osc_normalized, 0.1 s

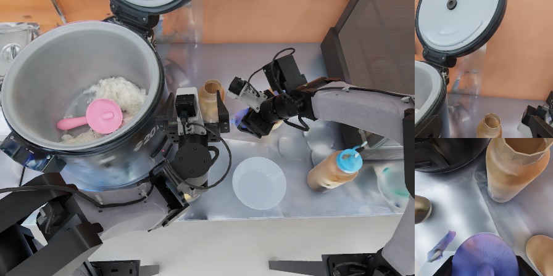R 381 -59 206, 22 44 -87, 85 -53 -5, 57. L 344 77 380, 100 -3 0, -3 -99 12, 92. Camera 36 70 885, 40 -3 -92, -3 -100 2

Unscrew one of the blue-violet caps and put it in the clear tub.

[-0.074, -0.019, -0.053, -0.011, 0.011, -0.047, 0.64, 0.001, -0.001, 0.021, -0.010, -0.012, -0.006, -0.99]
